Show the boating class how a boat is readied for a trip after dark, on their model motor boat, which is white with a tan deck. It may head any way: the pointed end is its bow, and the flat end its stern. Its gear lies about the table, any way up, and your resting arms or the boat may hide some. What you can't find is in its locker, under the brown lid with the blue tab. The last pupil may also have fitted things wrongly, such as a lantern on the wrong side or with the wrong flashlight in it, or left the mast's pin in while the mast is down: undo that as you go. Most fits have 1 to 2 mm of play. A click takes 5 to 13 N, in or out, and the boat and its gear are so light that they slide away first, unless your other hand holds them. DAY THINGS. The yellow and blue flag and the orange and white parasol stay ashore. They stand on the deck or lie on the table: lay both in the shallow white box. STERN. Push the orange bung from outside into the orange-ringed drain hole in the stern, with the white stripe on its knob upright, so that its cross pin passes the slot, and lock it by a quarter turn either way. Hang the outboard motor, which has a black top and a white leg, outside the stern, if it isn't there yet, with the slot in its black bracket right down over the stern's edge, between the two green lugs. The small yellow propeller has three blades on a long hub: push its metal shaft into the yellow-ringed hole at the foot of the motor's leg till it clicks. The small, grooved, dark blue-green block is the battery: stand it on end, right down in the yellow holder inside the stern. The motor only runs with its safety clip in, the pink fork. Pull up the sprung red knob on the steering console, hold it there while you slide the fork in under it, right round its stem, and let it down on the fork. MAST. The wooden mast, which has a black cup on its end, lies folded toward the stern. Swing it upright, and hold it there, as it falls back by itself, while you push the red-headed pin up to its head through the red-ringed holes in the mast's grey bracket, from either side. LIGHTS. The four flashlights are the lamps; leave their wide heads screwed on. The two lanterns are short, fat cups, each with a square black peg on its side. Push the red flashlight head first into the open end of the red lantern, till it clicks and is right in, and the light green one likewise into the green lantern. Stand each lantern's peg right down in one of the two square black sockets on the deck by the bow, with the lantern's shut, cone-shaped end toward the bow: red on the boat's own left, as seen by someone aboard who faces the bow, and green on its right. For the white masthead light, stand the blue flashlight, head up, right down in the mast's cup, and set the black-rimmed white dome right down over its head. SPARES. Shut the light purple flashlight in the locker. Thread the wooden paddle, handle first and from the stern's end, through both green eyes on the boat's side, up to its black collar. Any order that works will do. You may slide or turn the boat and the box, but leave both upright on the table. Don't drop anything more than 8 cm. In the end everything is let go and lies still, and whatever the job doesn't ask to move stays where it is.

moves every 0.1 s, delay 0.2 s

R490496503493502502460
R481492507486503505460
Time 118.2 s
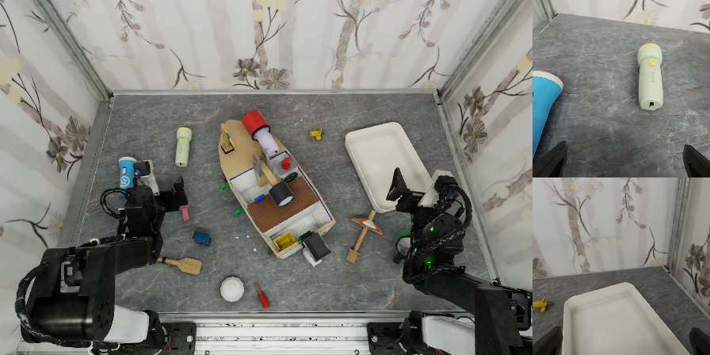C563 R593669342512509599599506488101 L434703347492543590599493512102

R474487507481505506460
R479493504476509507473
R484514495469511507482
R486526488465512507500
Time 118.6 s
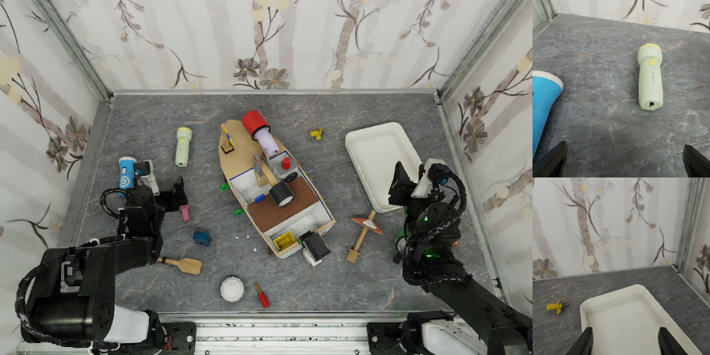C563 R585662345510516598599509489046 L434703347492543590599493512102

R487526481466513507500
R487521477469513507500
R488521472470513506500
R489524468470513506500
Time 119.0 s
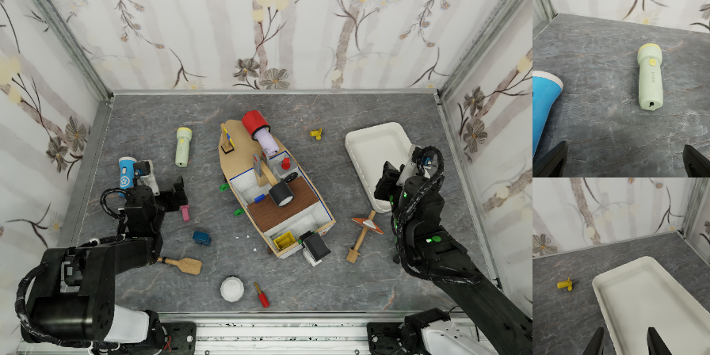C563 R576665345512544589597511481035 L434703347492543590599493512102

R489526462470512505500
R489526459472512505500
R489525456473512505500
R490525454474512505500
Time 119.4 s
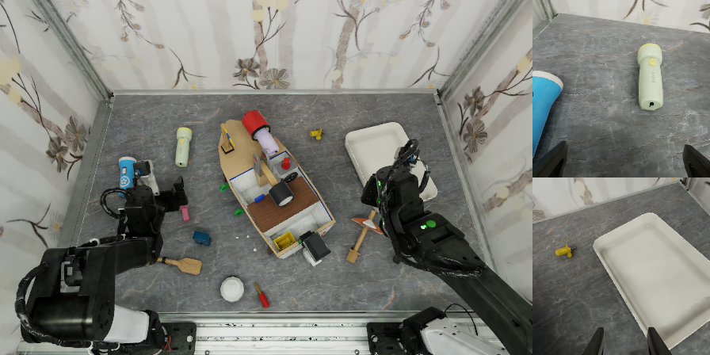C563 R569671338514568572595511471035 L434703347492543590599493512102

R495518463481511503500
R495517463482510504500
R493517462482509504500
R491515465484508505500
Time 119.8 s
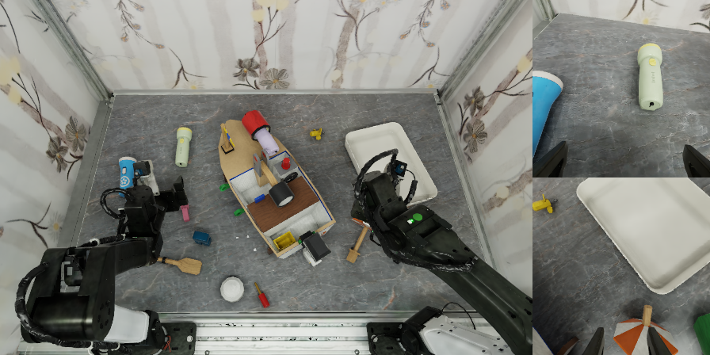C563 R565680327515583553592507462035 L434703347492543590599493512102

R490516463484507504500
R492515465485507504500
R493515467486506503500
R496514470488506503500
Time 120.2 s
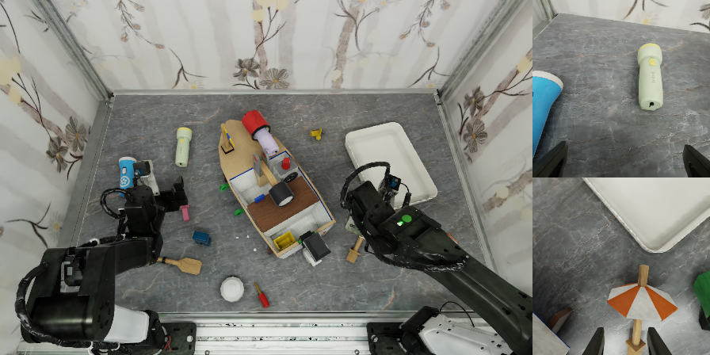C563 R562686317514591539590505457035 L434703347492543590599493512102

R499510478491505501500
R502512482493504500500
R503513485494504499500
R504515486494503498500
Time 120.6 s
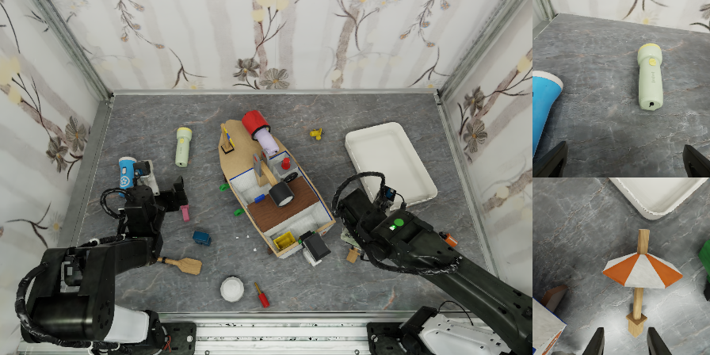C563 R559689310511595530588505454035 L434703347492543590599493512102

R503513489495502499500
R502511491496502499500
R501510492497502499500
R501510493497502500500
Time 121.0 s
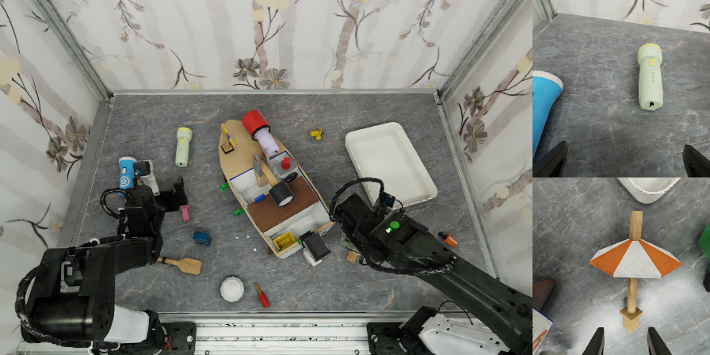C563 R559693307511596525588502452035 L434703347492543590599493512102

R501510493497502500500
R501507495
R501504497
R502502497
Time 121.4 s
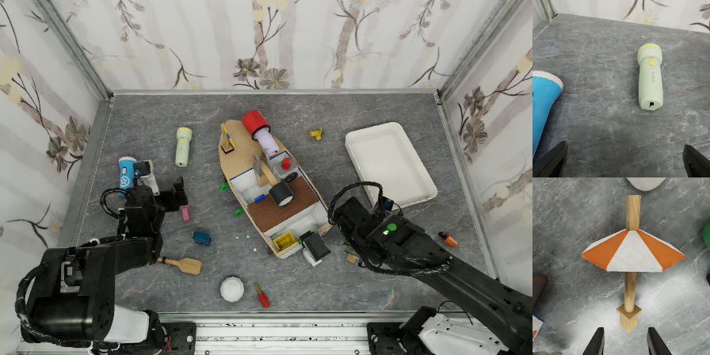C563 R559696305511597523587502451035 L434703347492543590599493512102

R502502497
R503502497
R503502497
R503502497
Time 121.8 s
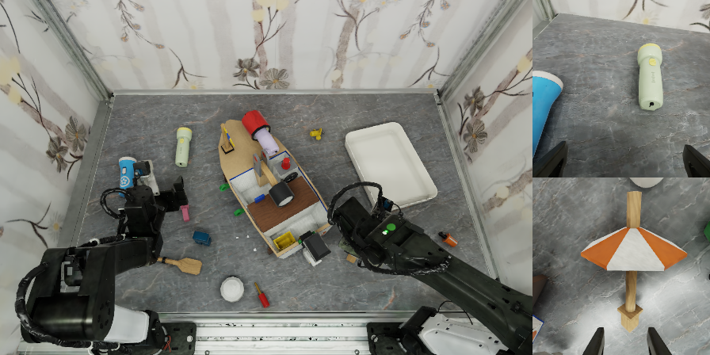C563 R559696305510597523587502451035 L434703347492543590599493512102

R502501498
R502500498
R502500499
R502500499
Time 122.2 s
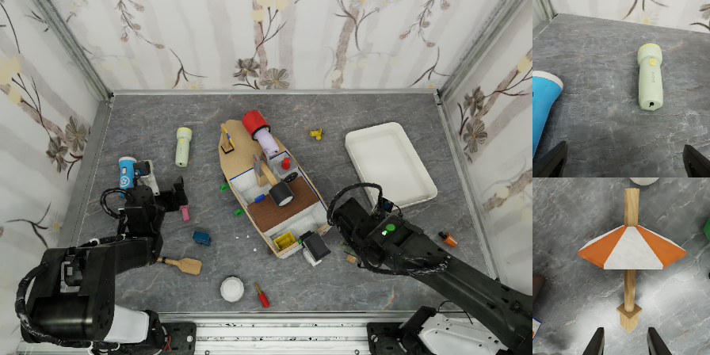C563 R559697305511597522587502450035 L434703347492543590599493512102

hold
hold
hold
hold
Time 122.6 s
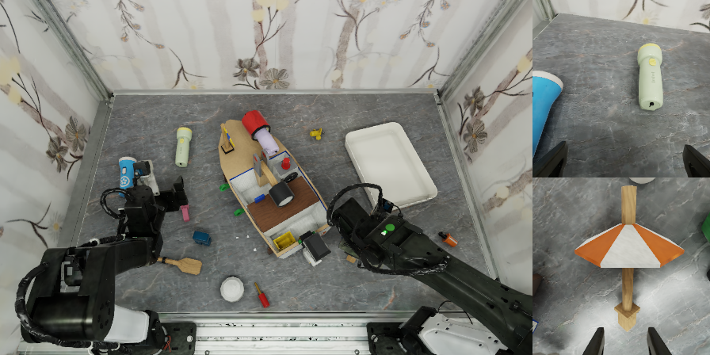C563 R559697305511597521587501450035 L434703347492543590599493512102

R503509504500500499500
R506517506499501499500
R507522508
R505518511
R500513513
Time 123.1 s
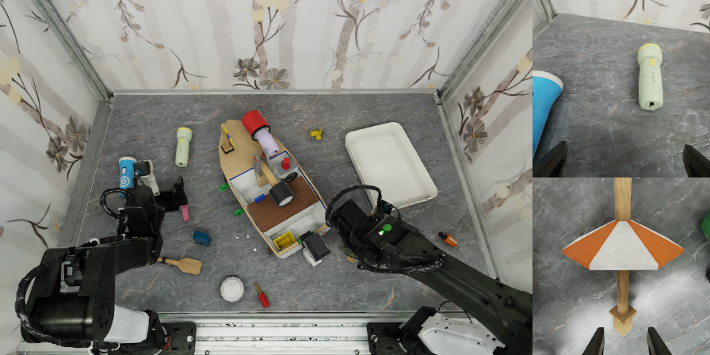C563 R561700304514597519586498449035 L434703347492543590599493512102

R497510512502498502500
R497510511502498502500
R498509509
R499509508502499502500
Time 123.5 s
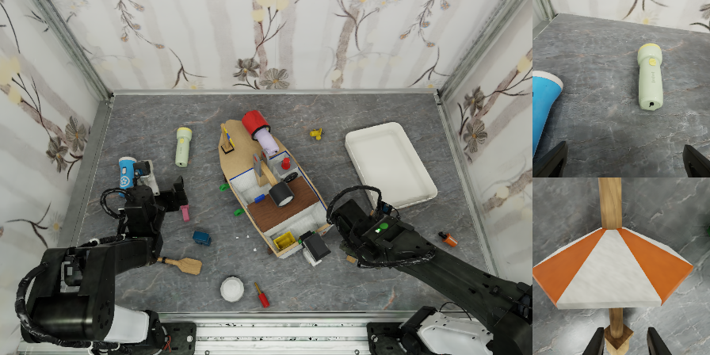C563 R562705305515597518586497449035 L434703347492543590599493512102

R498508508502499502500
R498508508
R498505508
R498502507
